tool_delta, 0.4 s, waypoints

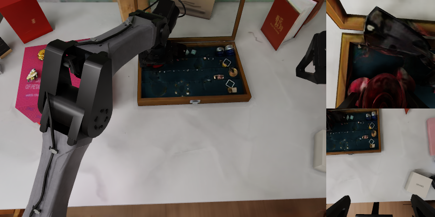R 271 254 217, 0 90 44, 100 0 0, 92. L -29 527 491, -4 89 45, 99 -1 12, 60. Camera 559, 0 87 49, 100 0 0

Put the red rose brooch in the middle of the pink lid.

R500500500 L500500500500500500491
